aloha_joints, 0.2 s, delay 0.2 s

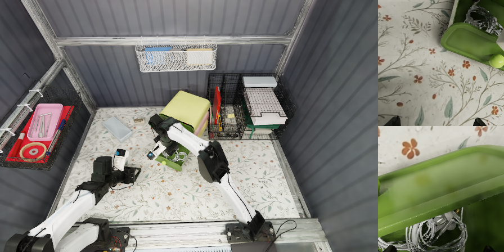R joints 41 143 134 -68 2 -93, 395 62 62, 19 13 -97, 68 70 22, 76. L joints -8 57 22 -9 19 -6, 267 209 80, 61 -42 -67, -28 -91 32, 61. Camera -115 -48 877, 63 -2 -78, -3 -100 0
[-0.143, 1.002, 0.381, -0.165, 0.329, -0.102, 0.67, 0.721, 2.491, 2.338, -1.178, 0.040, -1.615, 0.84]

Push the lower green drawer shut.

[-0.143, 1.002, 0.381, -0.165, 0.329, -0.102, 0.68, 0.728, 2.419, 2.392, -1.330, 0.046, -1.608, 0.85]
